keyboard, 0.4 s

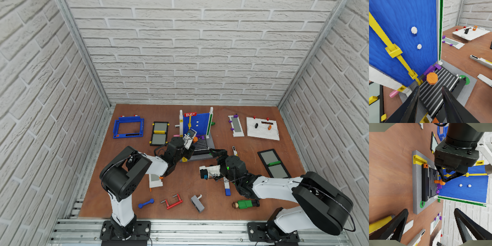R 140 799 413, -47 46 75, -7 -87 49, 87. L 41 799 509, 50 40 77, 80 11 -59, 40. Camera 897, 1 78 62, 100 -1 0

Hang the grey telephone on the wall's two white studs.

L> r1
